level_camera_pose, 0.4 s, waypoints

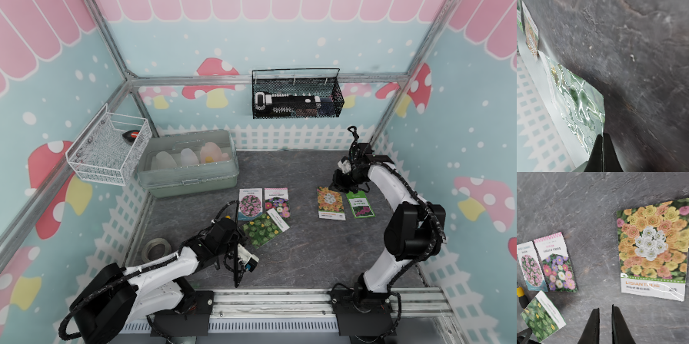R 308 728 508, -35 90 25, 90 40 -18, 11. L -39 811 325, 56 70 45, -54 72 -43, 1. Camera 881, 0 78 63, 100 -1 0
R577682377465590525590540482011 L490703331556570545446572457001

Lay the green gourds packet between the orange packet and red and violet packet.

R577682377465590526590540482012 L511701338525571566473571435000
